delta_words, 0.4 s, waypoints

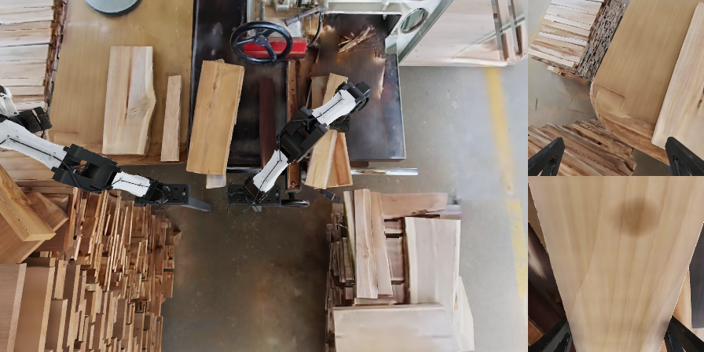R 254 1033 377, -6 100 -4, 97 5 -24, 80. L -740 827 322, -33 82 47, 91 15 38, 95. Camera 1087, 0 98 17, 100 0 0

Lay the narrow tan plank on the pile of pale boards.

R right 29 up 58 near 54 tipaway 2 ccw 2 tipright 3 close 41 L left 1 away 1 cw 1
